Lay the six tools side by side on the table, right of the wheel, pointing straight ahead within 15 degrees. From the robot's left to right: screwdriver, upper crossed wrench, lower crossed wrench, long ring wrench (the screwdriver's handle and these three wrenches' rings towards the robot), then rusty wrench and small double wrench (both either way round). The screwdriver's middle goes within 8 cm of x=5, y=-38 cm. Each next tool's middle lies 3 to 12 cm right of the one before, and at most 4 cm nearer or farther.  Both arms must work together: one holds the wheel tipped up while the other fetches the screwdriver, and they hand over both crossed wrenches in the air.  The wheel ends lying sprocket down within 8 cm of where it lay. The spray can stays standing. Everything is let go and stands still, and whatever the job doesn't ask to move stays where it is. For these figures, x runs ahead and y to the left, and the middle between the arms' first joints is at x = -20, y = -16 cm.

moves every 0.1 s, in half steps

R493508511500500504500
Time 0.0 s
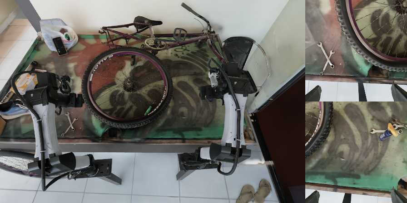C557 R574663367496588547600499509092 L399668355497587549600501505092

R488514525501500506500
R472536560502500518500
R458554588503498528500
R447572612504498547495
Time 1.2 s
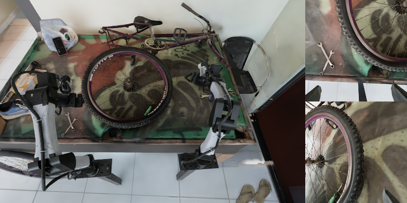C557 R559697423440551562574565518069 L399668355497587549600501505092

R443566571495484576500
R440568561491484570500
R437572552486482565500
R428576543482482559500
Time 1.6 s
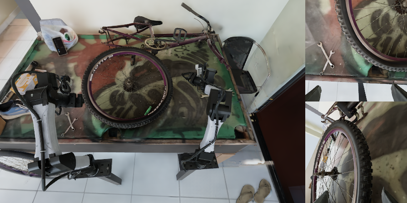C557 R554708437425525561549583526067 L399668355497587549600501505092

R418576541483482553500
R421560533484484543500
R431550526485488535500
R449536513490492523500
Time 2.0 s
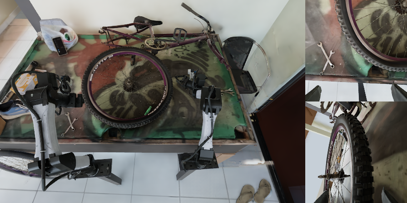C557 R543721442418511556529592525067 L399668355497587549600501505092

R459530506493494515500
R471520505495496508500
R477512506
R485502509
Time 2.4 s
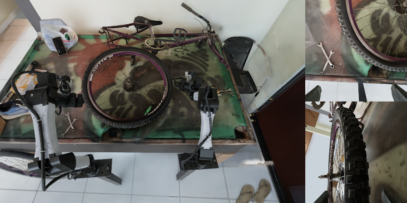C557 R539725442417510554524595520067 L399668355497587549600501505092

R489496509
R491496509506498501500
R491496509506498501500
R491496509
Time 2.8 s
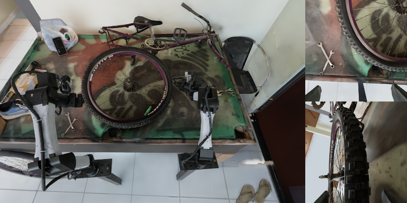C557 R539726442416509554524595521067 L399668355497587549600501505092

R491496509
R491496505
R494498503
hold
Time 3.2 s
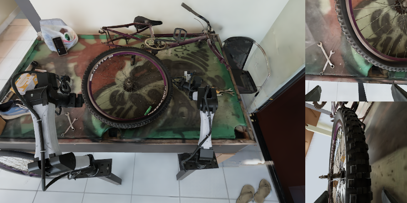C557 R538725443416508554523595522067 L399668355497587549600501505092

hold
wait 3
R492502501
R482502502
R463508505
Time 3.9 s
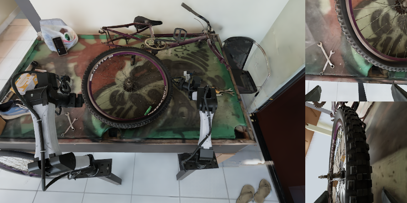C557 R536725443416508553523594523067 L399668355497587549600501505092

R451510507
R453512510
R461512510
R477508512
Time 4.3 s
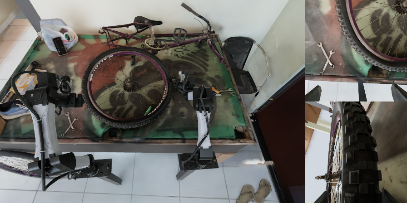C557 R528727443415508552523594524067 L399668355497587549600501505092

R487504511498506500500
R497500508500506500492
R499500506500504500492
R500500504500502500484
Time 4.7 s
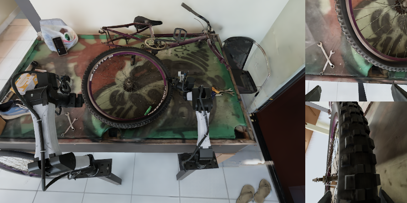C557 R527728444416508554524594523057 L399668355497587549600501505092

R498498502500502500484
R498496502500500500484
R496492500500500500484
R496494500500500500484
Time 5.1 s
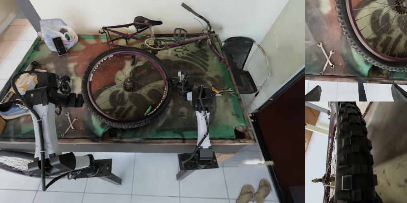C557 R527728445416508554524594523037 L399668355497587549600501505092

R496494500500500500484
R496494500500500500484
R496494500500500500484
R496496500500500500492
